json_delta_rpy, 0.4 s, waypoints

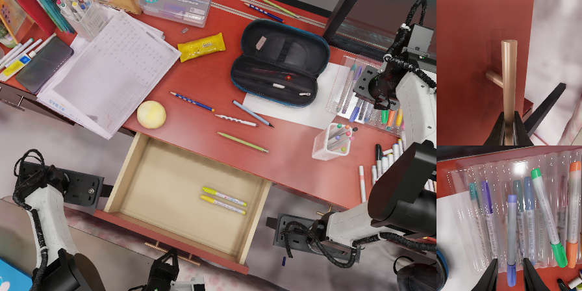R 363 -380 229, 18 -6 -98, -29 -96 1, 28. L -124 21 68, 70 -10 -71, -70 11 -71, 9. Camera 28 -74 1027, 17 3 -99, 20 -98 0

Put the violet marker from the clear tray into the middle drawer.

{"right": {"position": {"x": 2.7, "y": -2.8, "z": -35.5}, "rotation": {"roll": 0.0, "pitch": 0.0, "yaw": -0.4}, "grip": 0.30}, "left": {"rotation": {"roll": 0.0, "pitch": -0.1, "yaw": 0.0}, "grip": 0.00}}
